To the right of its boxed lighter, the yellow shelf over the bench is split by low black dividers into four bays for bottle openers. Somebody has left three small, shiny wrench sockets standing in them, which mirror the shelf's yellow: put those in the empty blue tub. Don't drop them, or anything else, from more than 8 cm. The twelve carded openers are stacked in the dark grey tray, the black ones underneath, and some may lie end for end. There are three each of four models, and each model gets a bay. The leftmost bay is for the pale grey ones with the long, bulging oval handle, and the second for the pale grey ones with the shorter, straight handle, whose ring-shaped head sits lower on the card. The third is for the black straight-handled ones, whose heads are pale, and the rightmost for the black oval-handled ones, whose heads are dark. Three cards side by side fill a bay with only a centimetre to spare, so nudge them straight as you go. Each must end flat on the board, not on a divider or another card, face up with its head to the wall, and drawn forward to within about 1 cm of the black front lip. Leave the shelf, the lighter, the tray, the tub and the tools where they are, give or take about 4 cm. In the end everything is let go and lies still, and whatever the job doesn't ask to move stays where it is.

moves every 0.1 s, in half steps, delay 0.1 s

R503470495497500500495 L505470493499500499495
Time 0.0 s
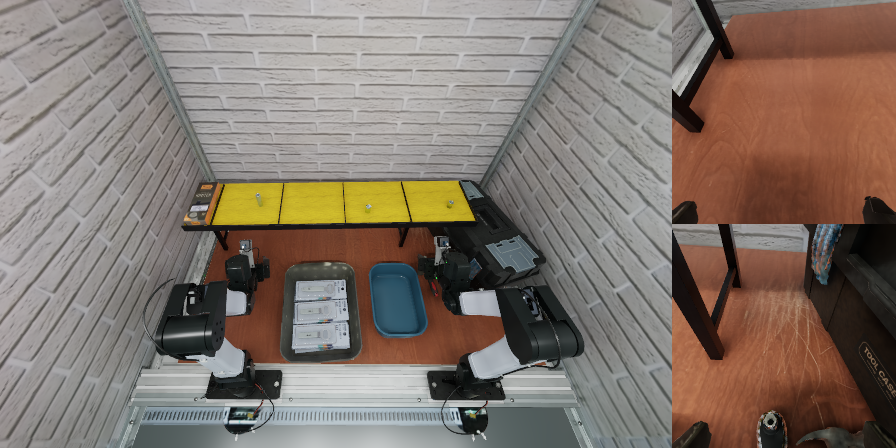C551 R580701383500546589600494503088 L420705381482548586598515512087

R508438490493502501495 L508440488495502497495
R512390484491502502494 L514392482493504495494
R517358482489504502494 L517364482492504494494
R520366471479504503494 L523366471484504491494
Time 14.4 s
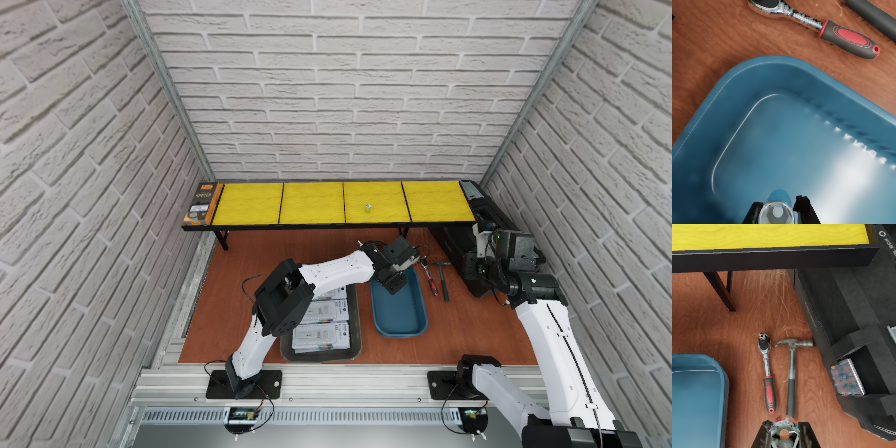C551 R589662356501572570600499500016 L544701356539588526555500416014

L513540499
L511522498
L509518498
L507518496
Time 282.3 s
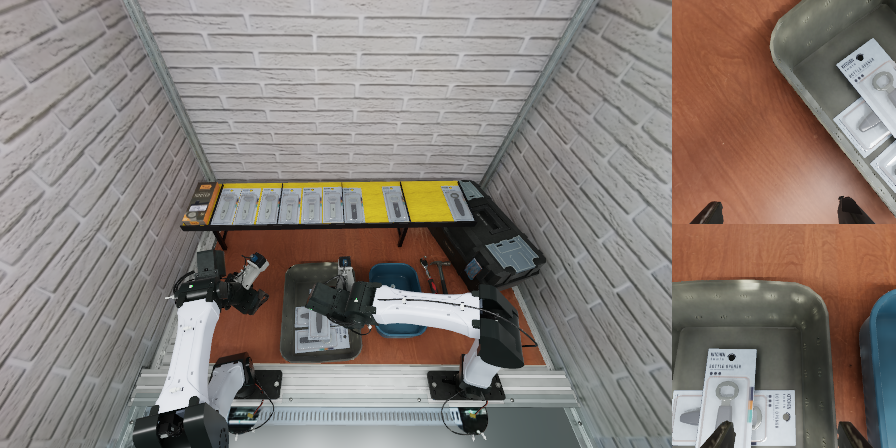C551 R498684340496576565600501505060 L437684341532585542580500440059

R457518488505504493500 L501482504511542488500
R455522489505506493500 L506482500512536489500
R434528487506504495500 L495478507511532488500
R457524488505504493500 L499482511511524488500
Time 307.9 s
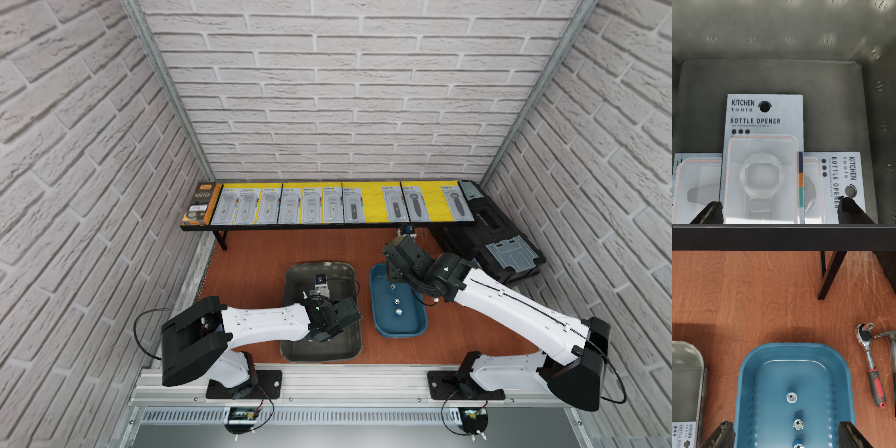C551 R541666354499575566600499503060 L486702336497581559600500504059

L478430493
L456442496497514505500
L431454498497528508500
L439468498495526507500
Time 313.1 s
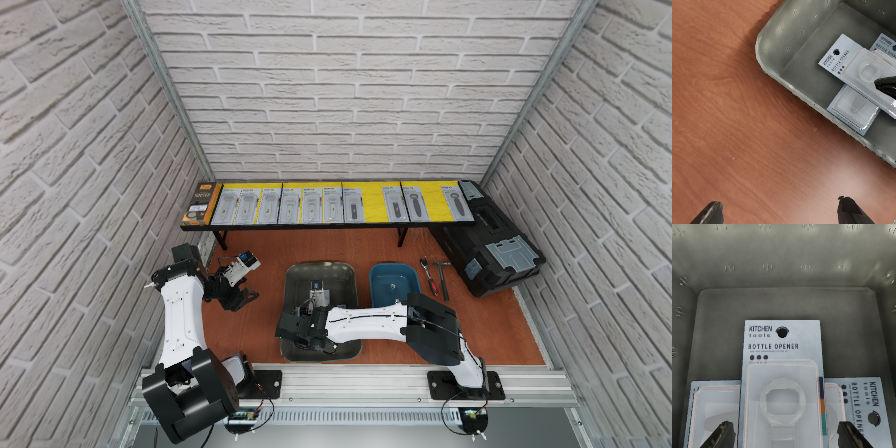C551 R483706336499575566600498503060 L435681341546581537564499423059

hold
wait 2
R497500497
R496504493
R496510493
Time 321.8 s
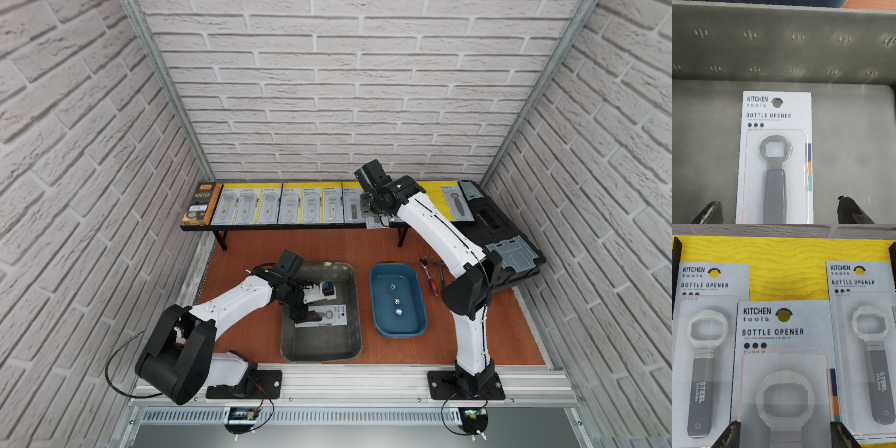C551 R527658401504579561600494502050 L484704334558582500506497400059

R494494562512498513500 L507530502
R489484550514498512500 L507522502
R485480546514498512500 L506516500
R486478542514498512500 L506512500
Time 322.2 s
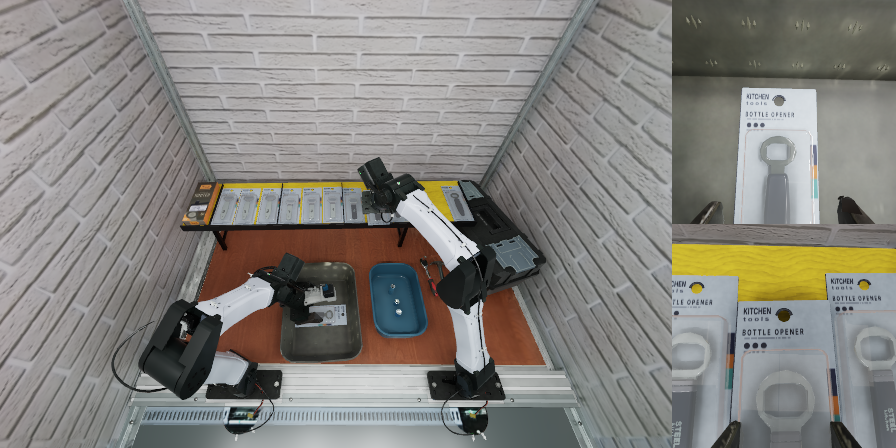C551 R528661406504579561600494502050 L484707335558581501506498400059

R489480542512498513500 L504512499
R492484542512500513500 L503514497
R491484543512500513500 L503514497
R491484543514500512500 L502512496
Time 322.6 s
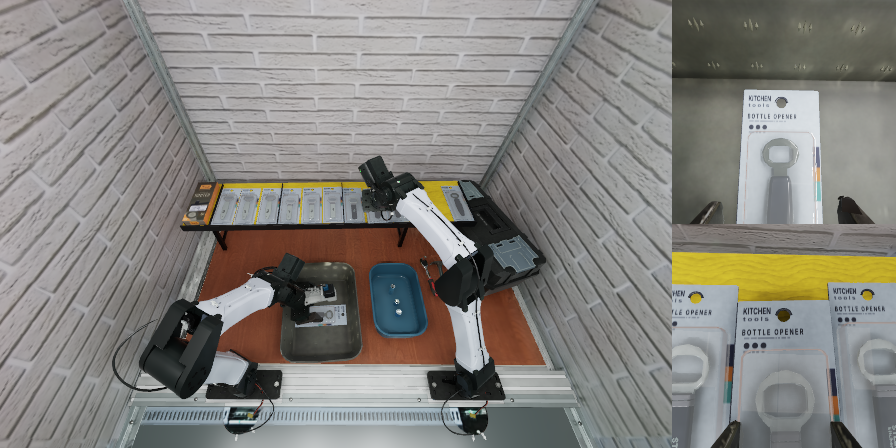C551 R529661408503579561600494502050 L484707335558581502505498400059

R489482539514500512500 L501506499
R488478535512500511500
R487476530512500511500
R487476528512500511500
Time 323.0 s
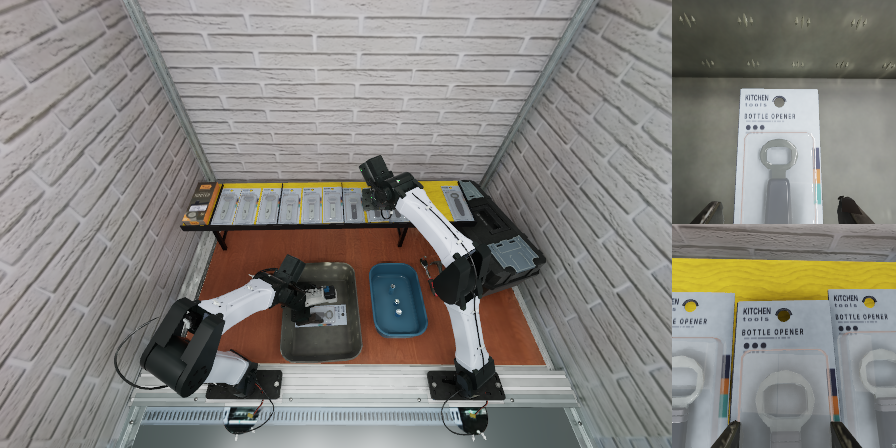C551 R528662411502578562600495502050 L485708335558581502505499400059

R492482521509500510500
R492482521509500510500
R492482521509500510500
R493484517508500506500
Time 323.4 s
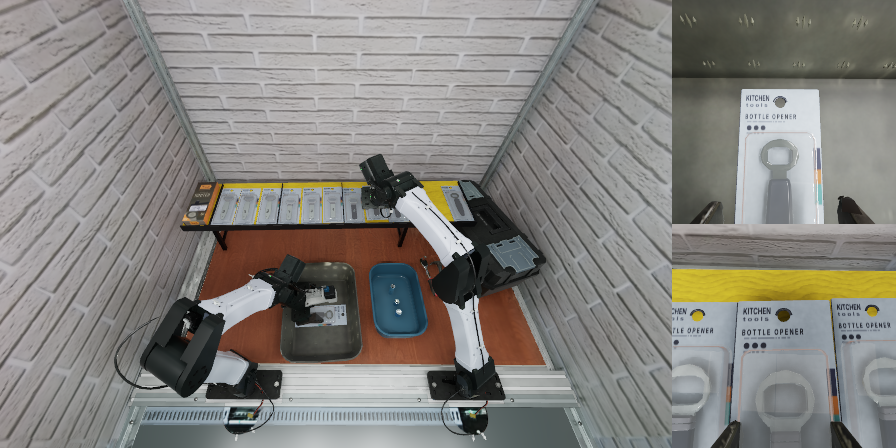C551 R528661412501578563600497502050 L485708335558581502505499400059

R494488511507500505500
R495494507
hold
hold
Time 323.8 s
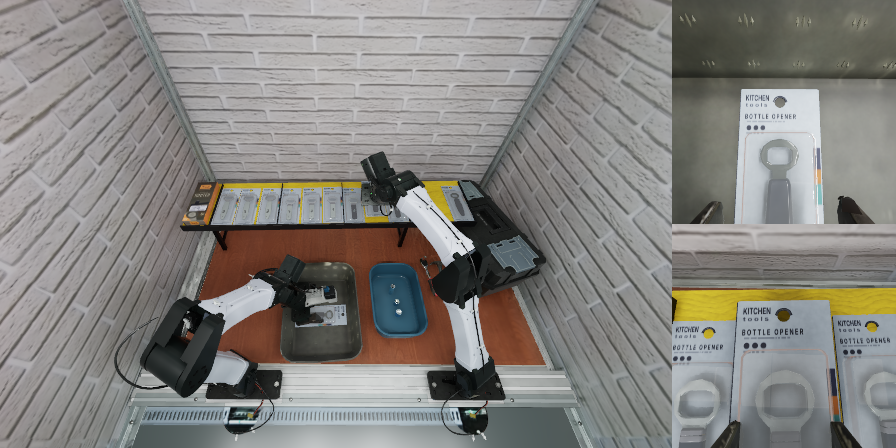C551 R527659414499575566600500502050 L485708335558581502505499400059

R500504497
R500504497
R500504497
R500504497
R500504497
R500504497
R501504499
R503504497
R501504499 L497506500
L496514501499498501500
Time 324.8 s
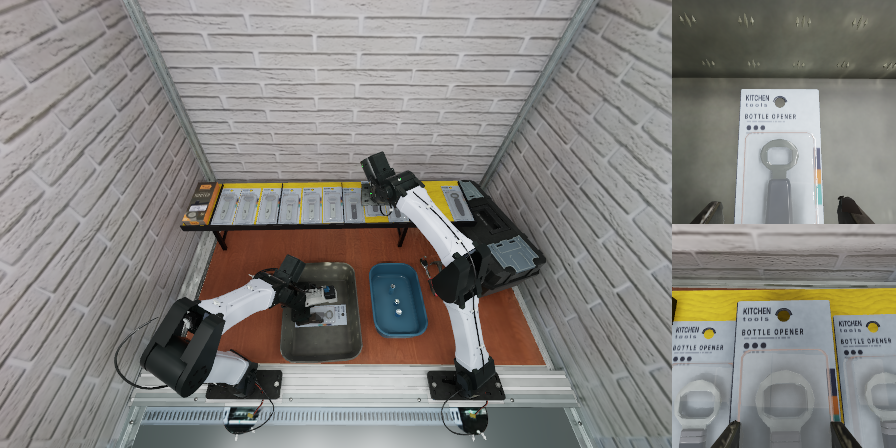C551 R527660414499576565600499502050 L485708335558582502505499400059

L496518501
L497518505
L501516510
L502516514506498497500
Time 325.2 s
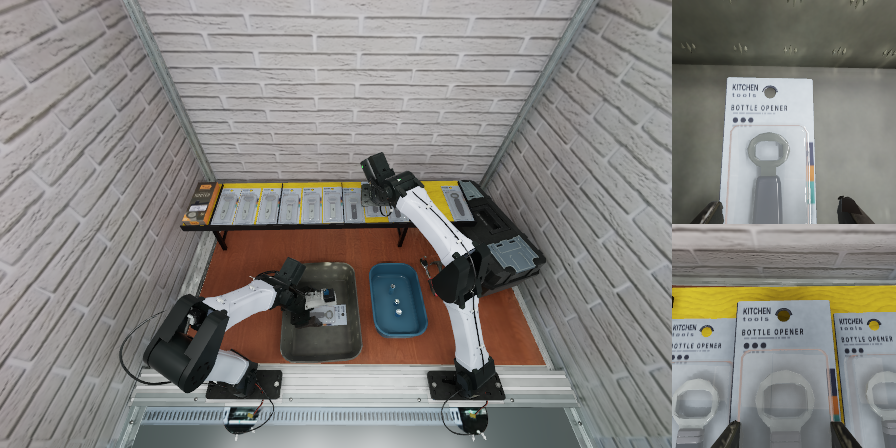C551 R527660414499576565600499502050 L484712333557582499505496400059

L503516516506498497500
L503514516507498496500
R504506499 L503510516507498496500
R504514499 L502510514506498497500
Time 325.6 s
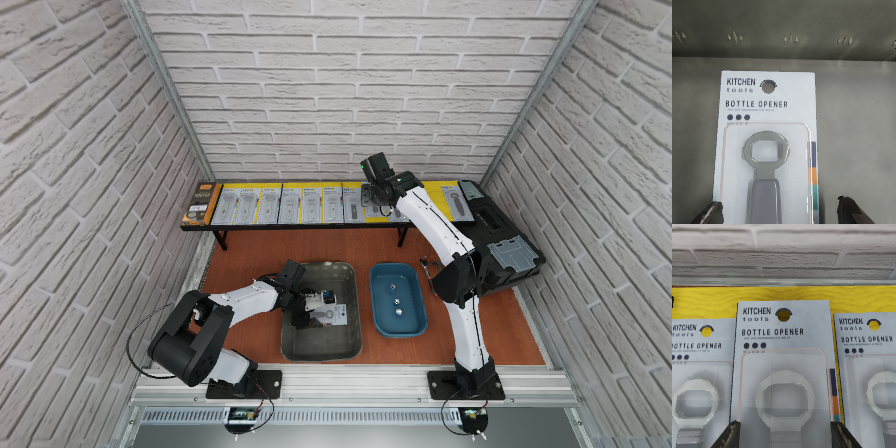C551 R527660414499576565600499502050 L484714333557582500505497400059

R504518496 L501510513
R506500495 L498510510
R507488496507500505500 L497512508
R507494496505500503500 L496514504
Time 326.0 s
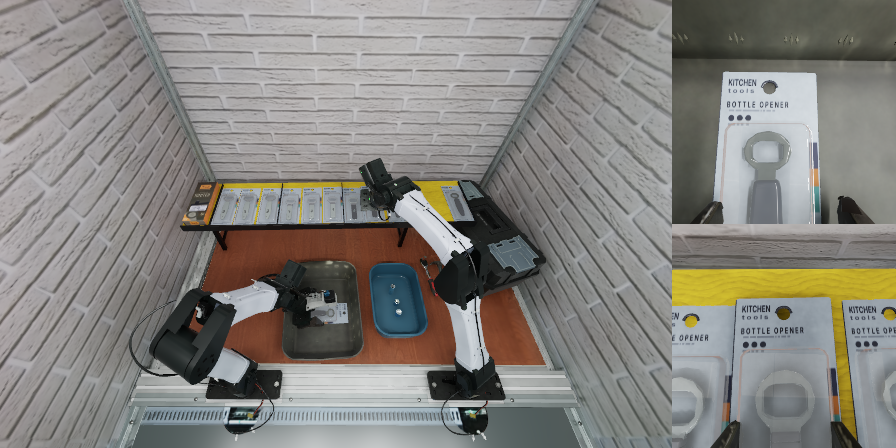C551 R527665414500576565600499502051 L485715335559581502504499400059

R509500495 L496514504
R509500495 L493514501
R509498495 L491514502
R509498495 L490514501
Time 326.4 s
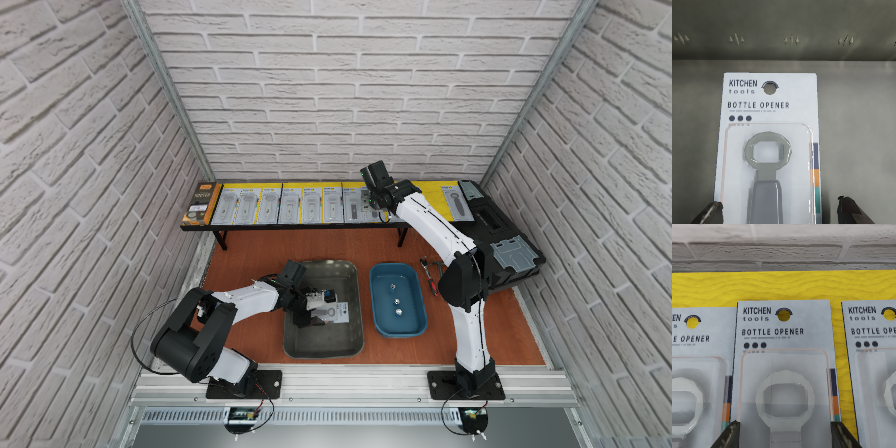C551 R528666414499575566600500502051 L485715335559580502504500400059

R509498495 L492514500
R509498495 L490514498
R509498495 L490514498
R509498495 L490510495
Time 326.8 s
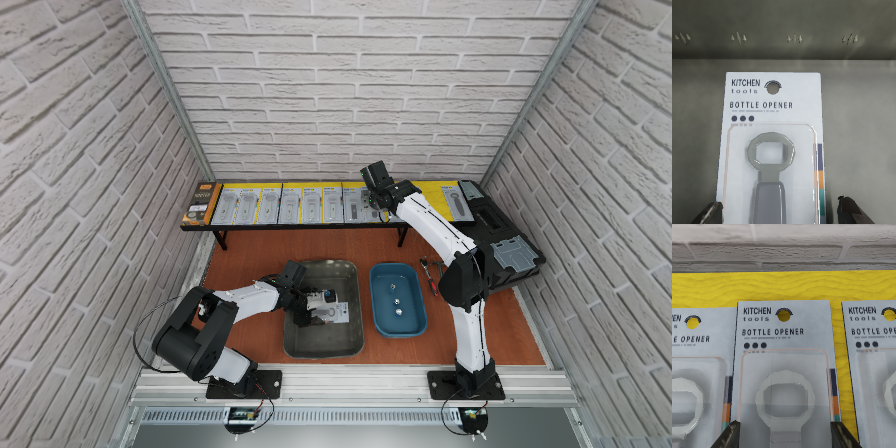C551 R527666414499575566600500502051 L485717335558581502505499400059

R509498495
R507498493
R506498495
R502494496
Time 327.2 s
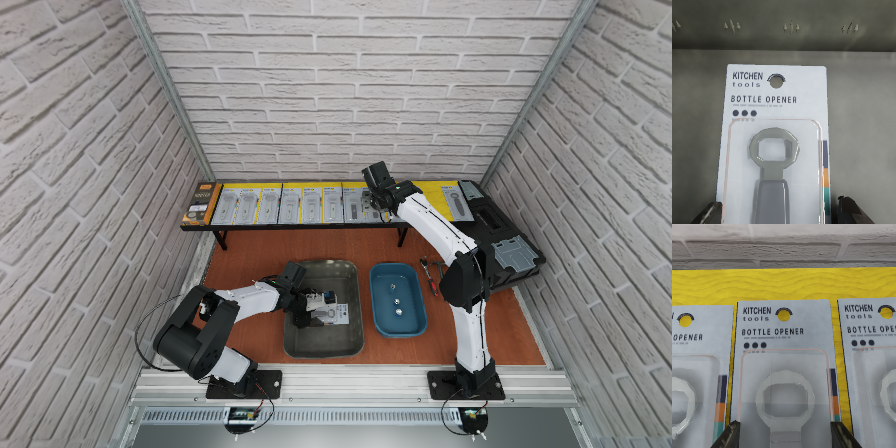C551 R529666413499575566600499502051 L485717335558581502505499400059

R499494496
R500494497
R500494497
R499494499
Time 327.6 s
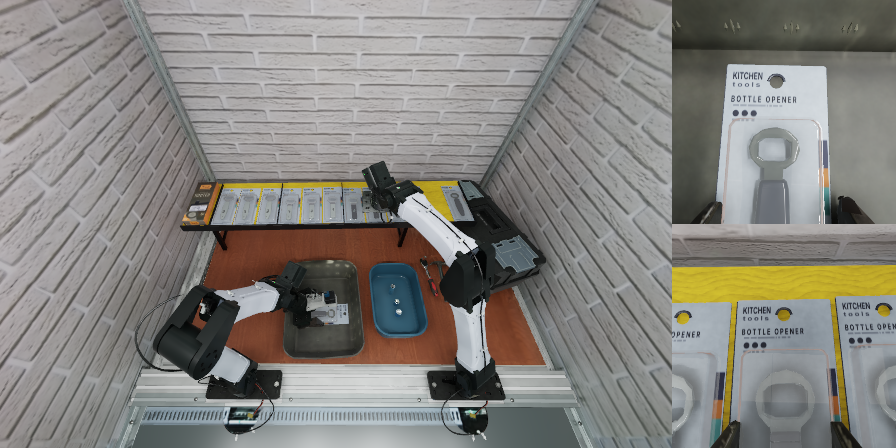C551 R529666413499576565600499502051 L485717335558581502505499400059

R497494500
R496496501
R497496503
R497496503
R497496503
R497496503503500503514 L499494501
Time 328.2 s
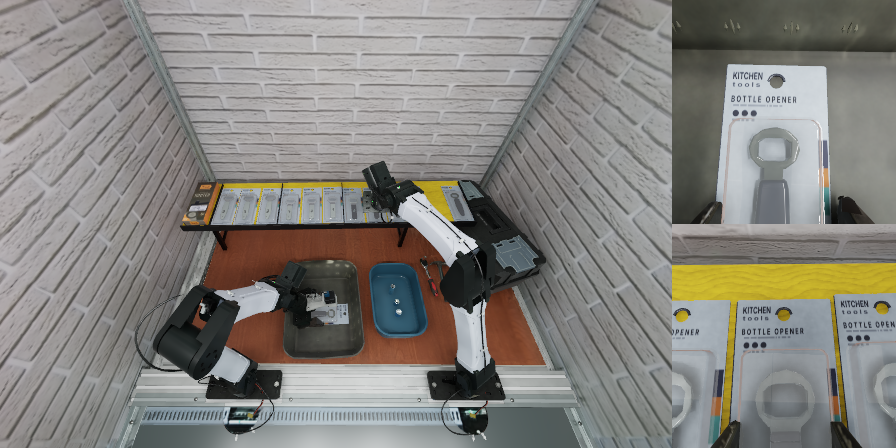C551 R529666413499576565600499502051 L485717335558581502505499400059

R497496503503500503509 L499488501
R497496503 L500488500
L504488502
R497504503 L512490505
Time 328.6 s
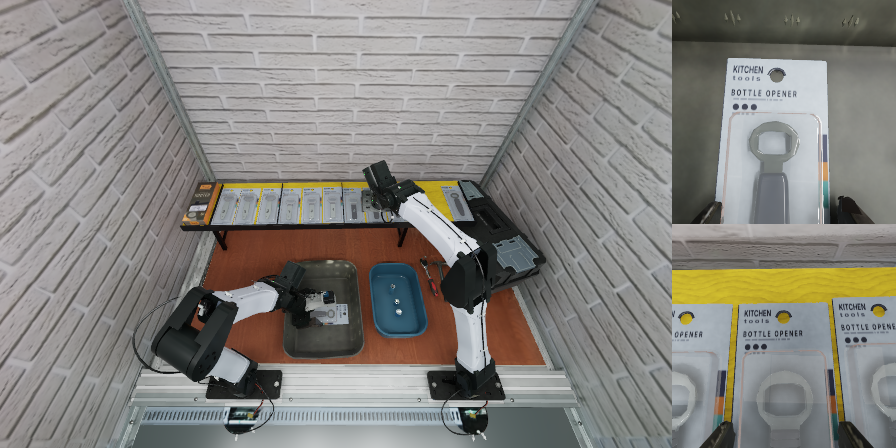C551 R529665413499575566600499502060 L484717335557582502506499400059

R497506500 L521490508
R499476496 L521490508
R498444491 L519490510502504496500
R500434465 L518492508503504495500
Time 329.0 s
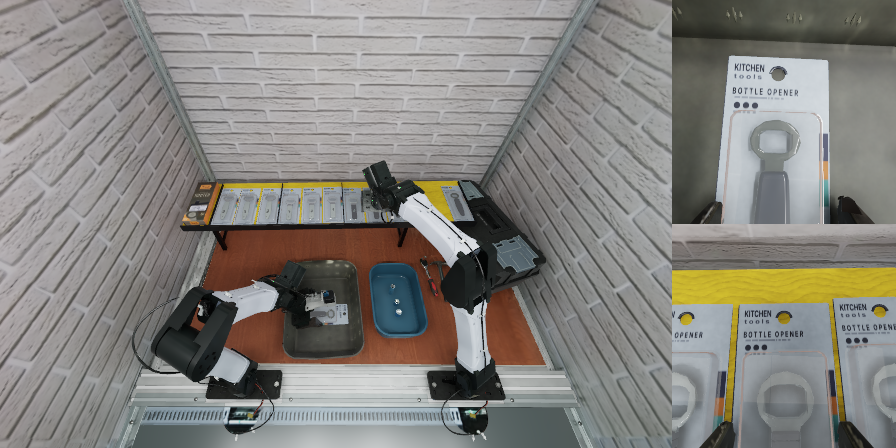C551 R529662413498575567600500502060 L483716335556583502507497400059

R503452438 L518494508503504495500
R509492411489500494500 L519496507503504495500
R504502427490500492500 L519496507503504495500
R505490431495502494500 L517498507503504495500
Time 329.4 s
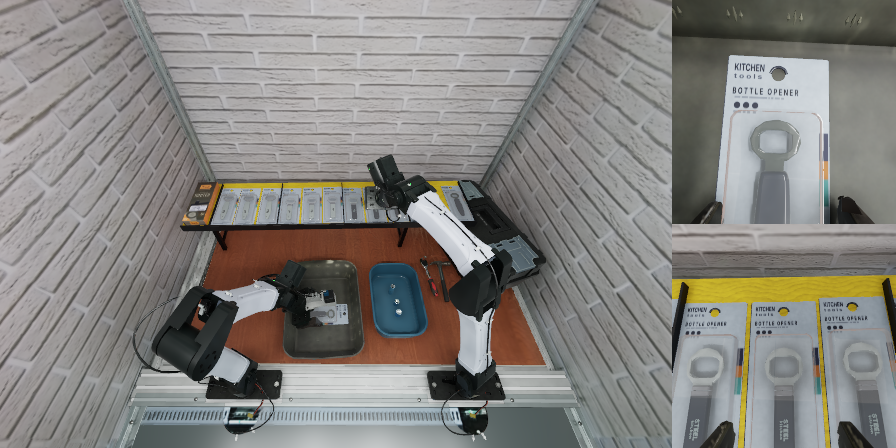C551 R529654403496574567600501504060 L483716335556583501507497400059

R509488430496504496500 L517500507503504495500
R513490413495504494500 L517502507503504495500
R511490431496504496500 L515502505503504495500
R514498431 L514502504503504495500
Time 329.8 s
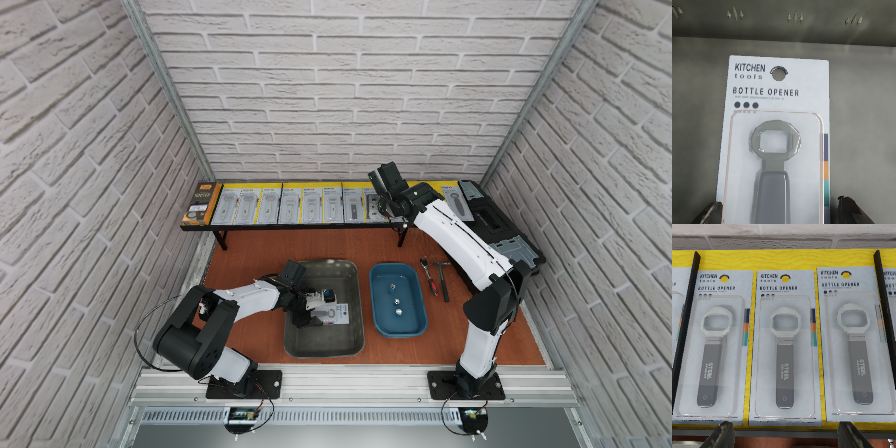C551 R530650392496575567600501505060 L484716335557582502507497400059

R521514430497504494500 L513502502503504497500
R524528416496504493500 L513502502503504497500
R514514441 L513500502503504497500
R516514448 L511500501
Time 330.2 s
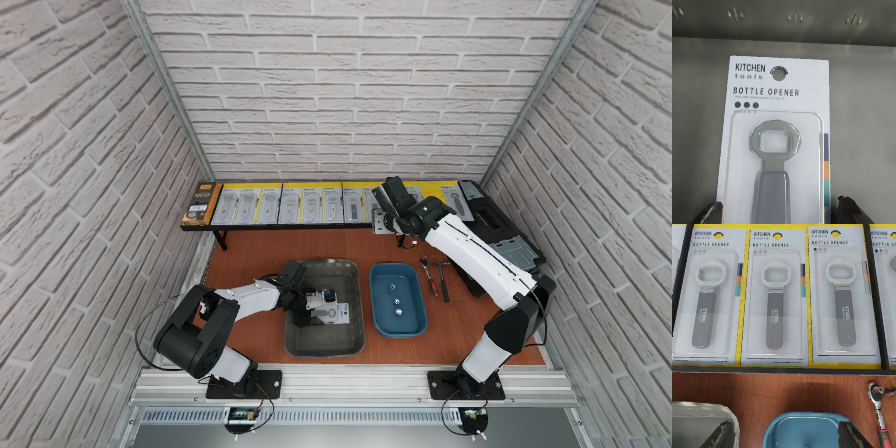C551 R533652380497576565600499505060 L484716336557582502506498400059

R521528452503506500500 L507500499
R526548436 L506500497
R517532456 L506500497
R513524461 L506500497
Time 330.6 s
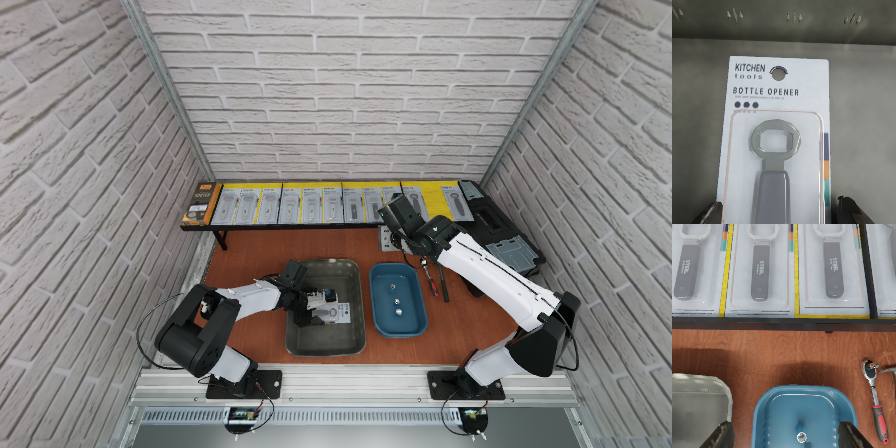C551 R537658368498577564600499505060 L485717336557582502506499400059

R513524467506504500500 L503500497
R516534461
R515528465
R510518475
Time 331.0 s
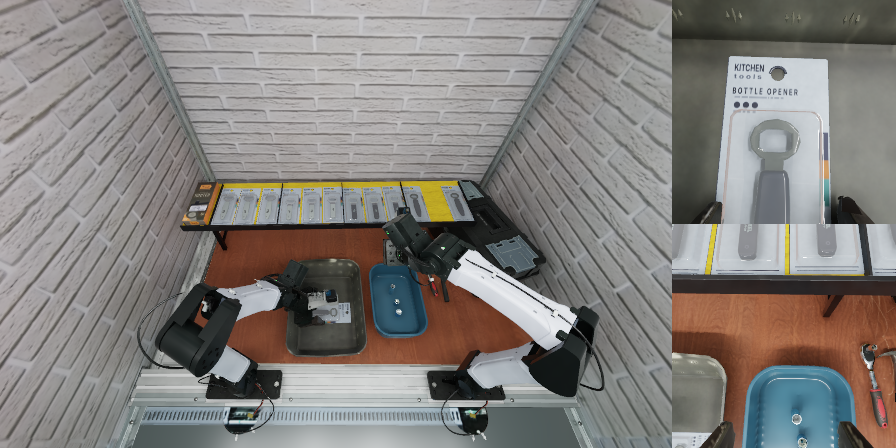C551 R540662362497576565600500505060 L485717336557582502505499400059

R506514486
R506512489
R506514489
R508514488
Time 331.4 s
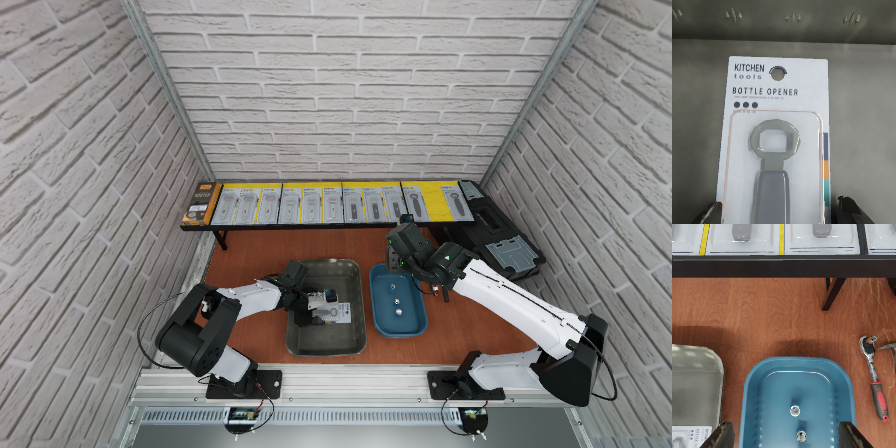C551 R541663359496575566600501505060 L485717336557582502505499400059

R508514488
R506512489
R506514489500502494500
R505514490500502494500
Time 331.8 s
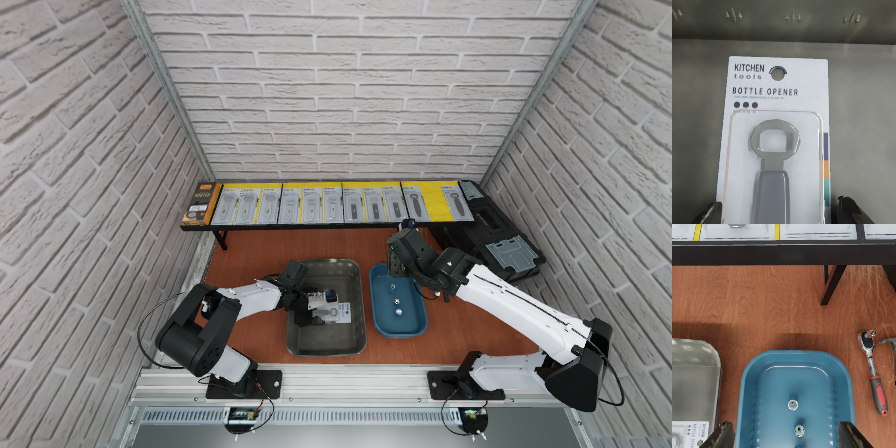C551 R542665357496575566600501505060 L485717336557582502505499400059

R506510495500504494500
R503506497
R503506500
R503506500
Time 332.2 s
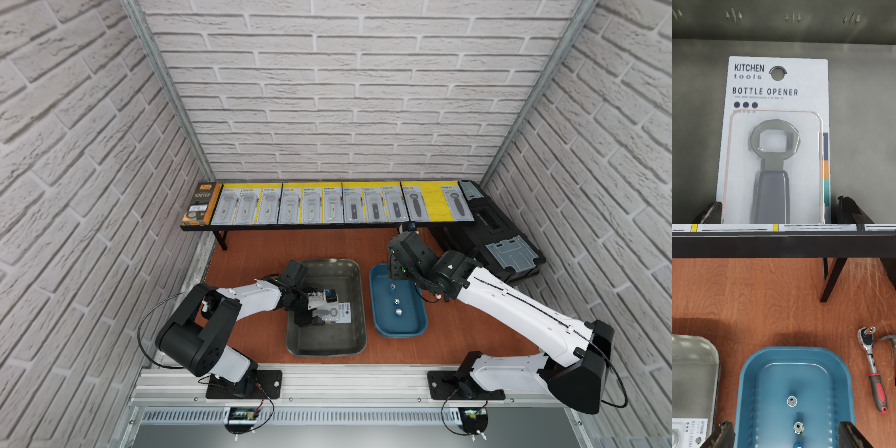C551 R542665356496575566600501504060 L485717336557582502505499400059

R503506500
R503506500
R503506500
R503508500
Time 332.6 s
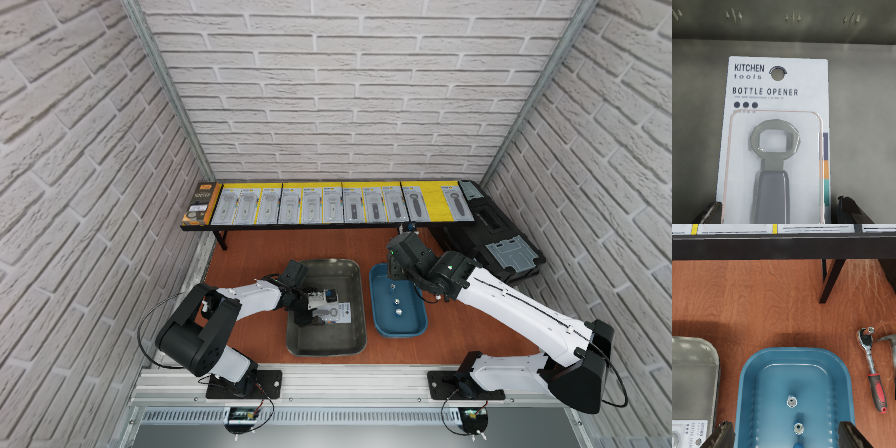C551 R542665356497574567600500504060 L485717336557582502505499400059

R503508500
R500508500
R500506500
hold
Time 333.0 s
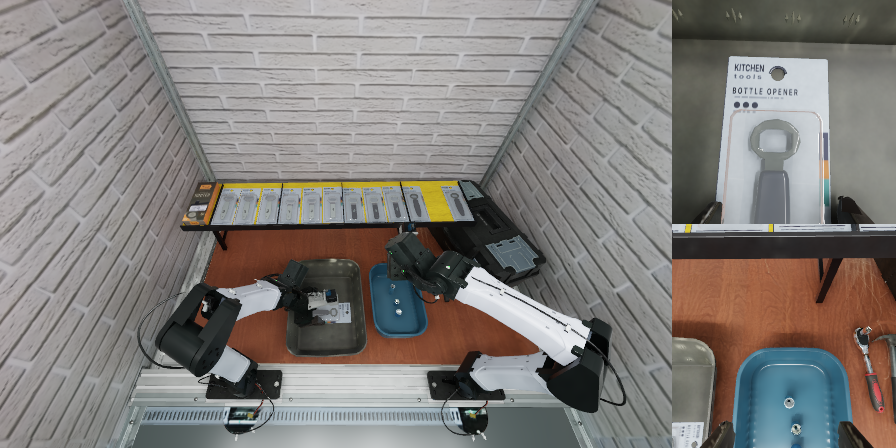C551 R542666356499575566600499503060 L485717336557582502505499400059

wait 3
L501496501
L501492504
L501492504500500497495
L501492504501500499495
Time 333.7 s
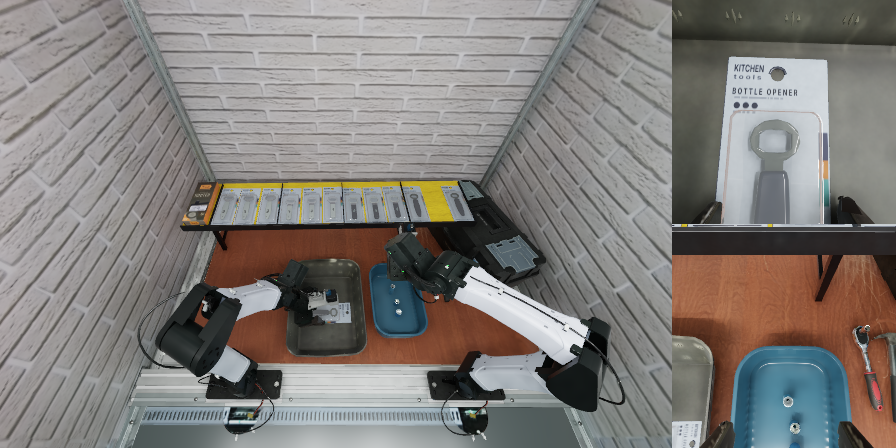C551 R542666356499575566600498503060 L486717336558582502505499400058

L501492504501500499494
L500492506501500499494
L500492506501500499494
L500494506503500500494
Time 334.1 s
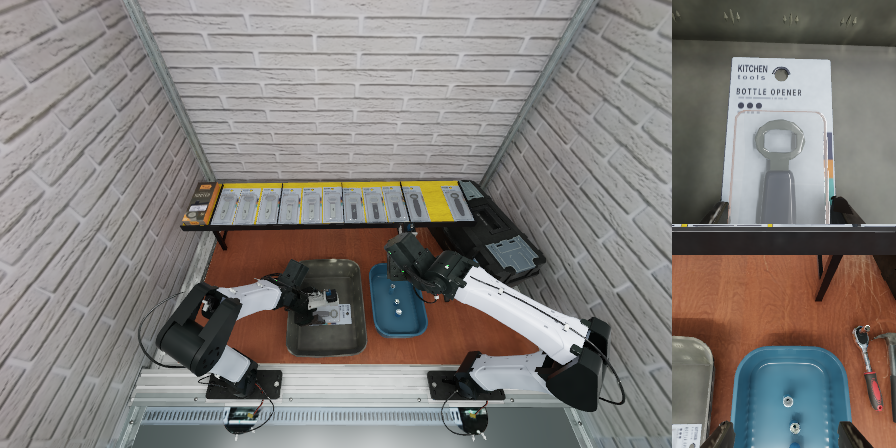C551 R542666356499575566600498503060 L486716336558582501505498400051

L501494507504500499495
L500494508504500499494
L500494508504500499495
L500494506503500500495
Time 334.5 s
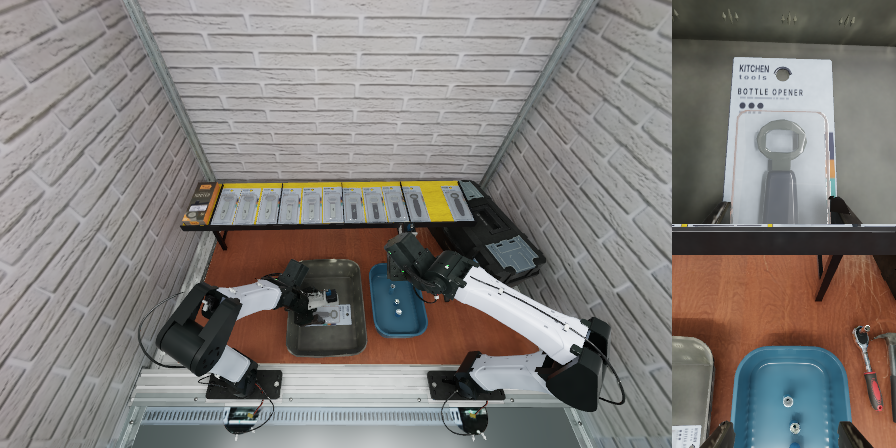C551 R542666356499575566600498503060 L486716335557582500505497400049

L503468506503500500507
L502442509
L502422511
L504416510506496497500
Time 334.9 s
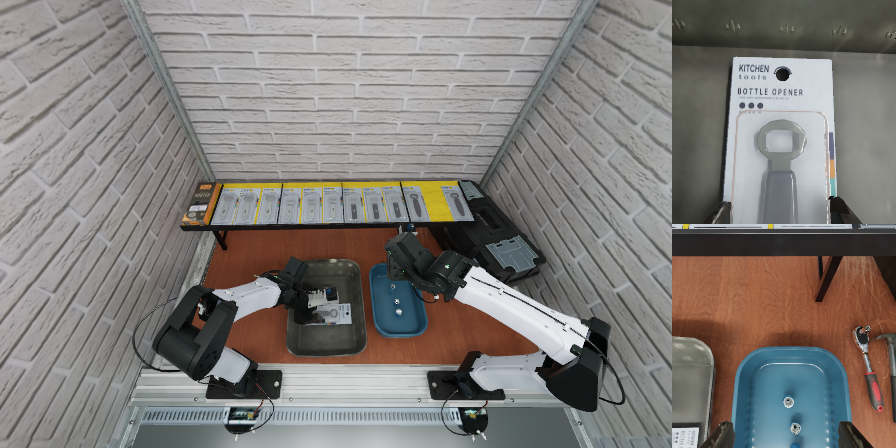C551 R542666356499575566600498503060 L486712336557582500505497400049

L500446500500482500500
L496472496499466501500
L496492496497452503500
L494500500498444504500
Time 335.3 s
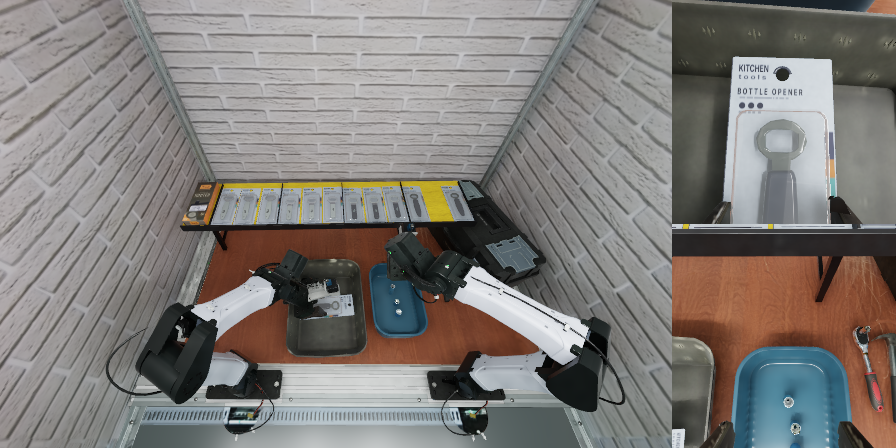C551 R542666356499575566600498503060 L487702335558581506514498401049

L495500512500438503500
L496496522504434502500
L497494527507432499500
L497494527507432499500
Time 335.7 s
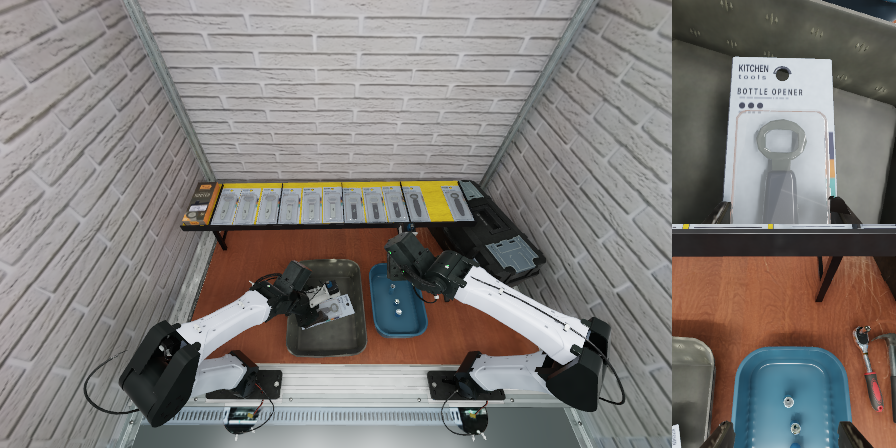C551 R542666356499575566600498503060 L486703333552583518538496407049

L497492530509430498500
L496492531509430498500
L494492529511428498500
L493492531511428498500
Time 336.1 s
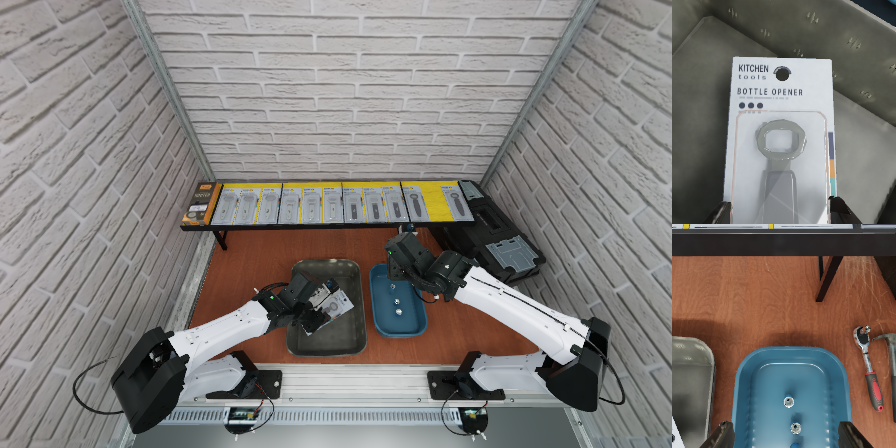C551 R542666356499575566600499503060 L487703332545585529558497419049

L493492531513426496500
L491492532513426496500
L490492531513426496500
L491490532513426496500
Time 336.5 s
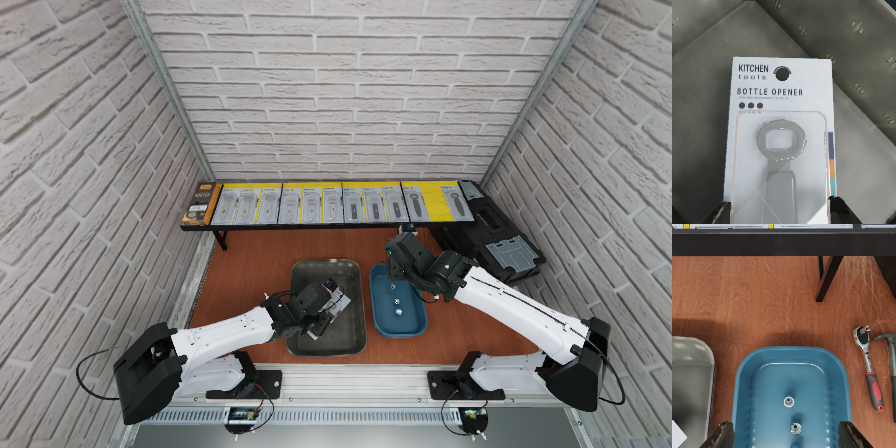C551 R542666356499575566600499503060 L487704331531586541580499440049

L493486534514426495500
L493484531514426495500
L490486528516426497500
L489488526514428498500
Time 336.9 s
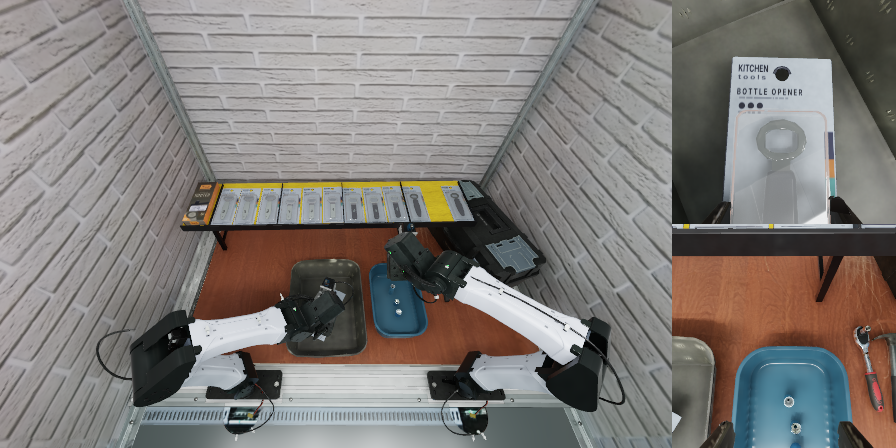C551 R542666356499575566600499503060 L487705332517586548594501466049

L487490525514430498500
L483490523516434499500
L483506520516448499500
L485520519516464499500
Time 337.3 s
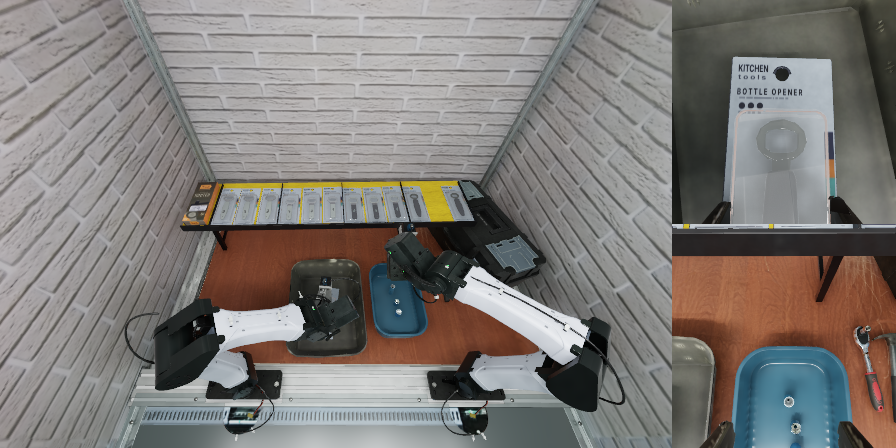C551 R542666356499575566600499503060 L488706333504586551599501490049

L486520518517476501500
L489520518517484501500
L492520518516490499500
L492520518516492499500
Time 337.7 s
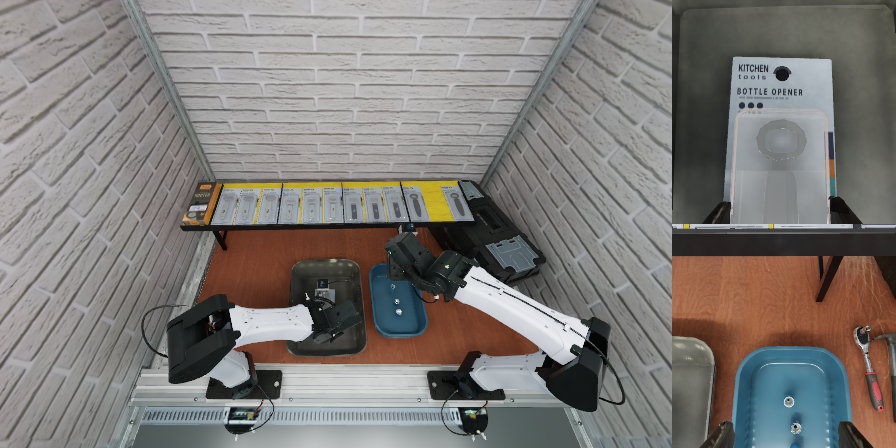C551 R542666356499575566600499503060 L487710332499586551600502500049

L492516518516492499500
L495510518516492499500
L495510518517494501500
L493512519515494502500
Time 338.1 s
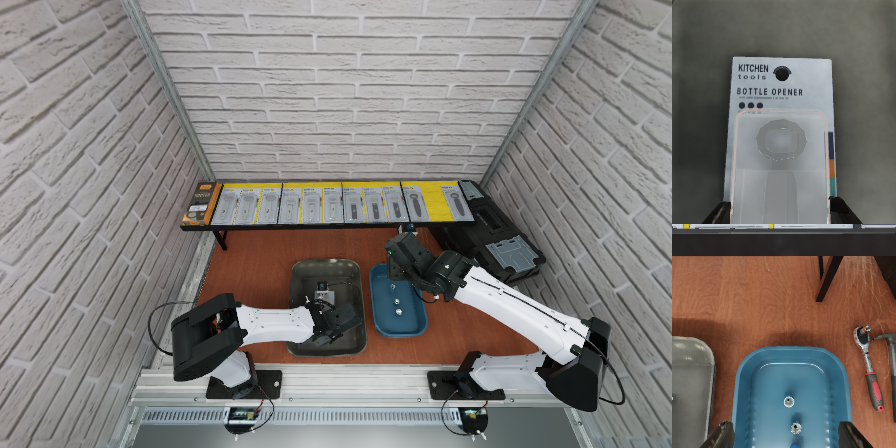C551 R542666356499575566600499503060 L487713333499586552600500501049

L491514516515494502500
L492510518515494502500
L491504516515494502500
L491500516514494504500
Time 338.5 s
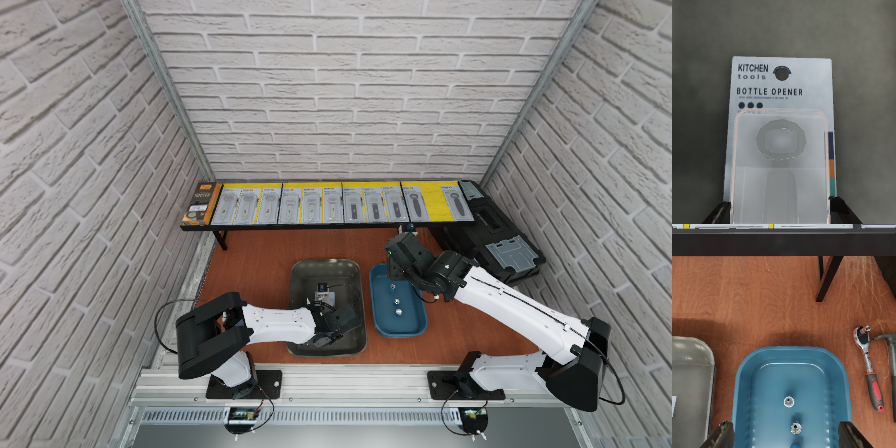C551 R542666356499575566600499503060 L487715333499585552600500501049

L489498515514496504500
L489498515514496504500
L489498515514496504500
L491496514511496503500
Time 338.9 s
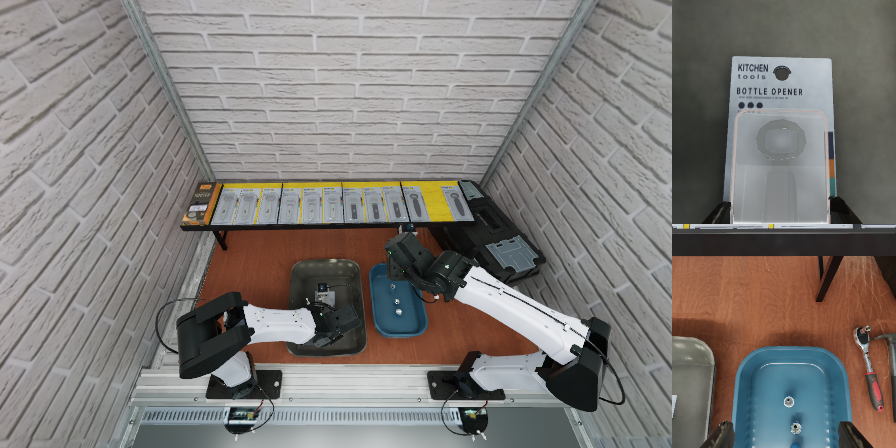C551 R542666356499575566600499503060 L486715333499584554600501502049

L494496511510496502500
L497496508507498502500
L498498504
hold
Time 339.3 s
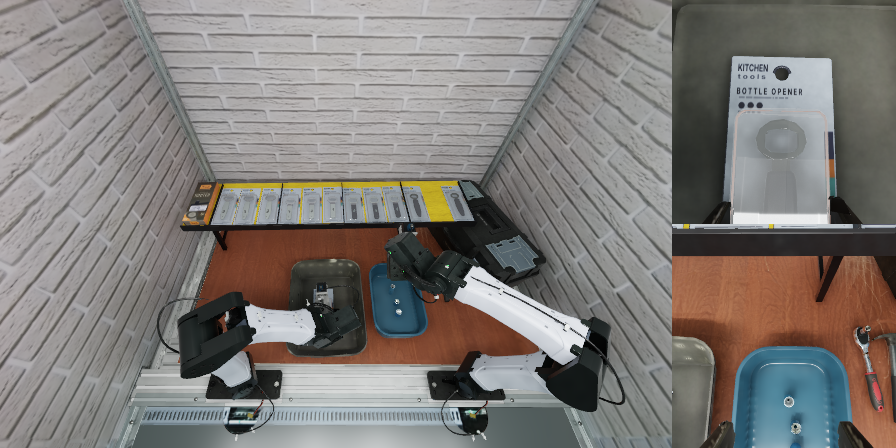C551 R542666356499575566600499503060 L486715335497582557600502503049

hold
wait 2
L499504499
L499508499
L499508499499500499514
